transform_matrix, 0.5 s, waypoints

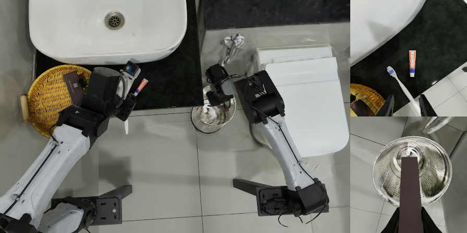R 402 -165 -327, 3 -1 -100, 33 -94 2, 27. L 334 169 92, 47 -21 -86, -57 -82 -11, 37. Camera 127 37 837, 18 -1 -98, -5 -100 0
right matrix: 0.942 0.335 0.028 0.402 0.335 -0.942 -0.011 -0.165 0.023 0.020 -1.000 -0.327; gripper: 0.027
left matrix: 0.676 -0.566 0.472 0.334 -0.537 -0.817 -0.212 0.169 0.505 -0.110 -0.856 0.092; gripper: 0.037

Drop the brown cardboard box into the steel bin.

right matrix: 0.939 0.342 -0.018 0.390 0.342 -0.940 -0.009 -0.169 -0.019 0.002 -1.000 -0.334; gripper: 0.026
left matrix: 0.674 -0.568 0.472 0.334 -0.537 -0.816 -0.214 0.169 0.507 -0.109 -0.855 0.092; gripper: 0.036
